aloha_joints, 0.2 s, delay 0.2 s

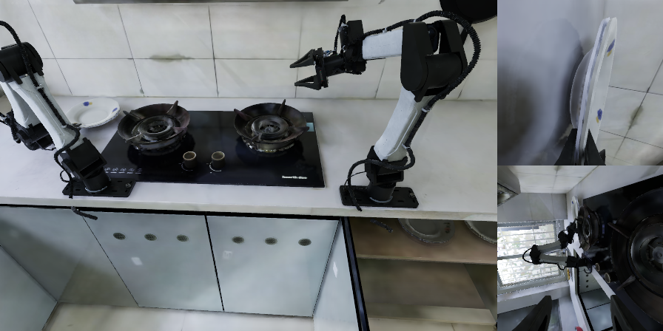R joints 14 82 57 -19 -64 48, 291 -173 598, 10 95 -31, -1 -31 -95, 56. L joints 63 109 32 27 66 -44, 279 604 400, 93 -19 -31, 31 -3 95, 6. Camera -583 -101 997, 75 7 -66, 7 -100 -3
[1.092, 1.898, 0.553, 0.465, 1.149, -0.764, 0.07, 0.243, 1.426, 1.003, -0.340, -1.110, 0.844, 0.59]

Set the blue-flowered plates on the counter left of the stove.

[1.093, 1.910, 0.555, 0.498, 1.137, -0.787, 0.00, 0.243, 1.426, 1.003, -0.340, -1.110, 0.844, 0.59]
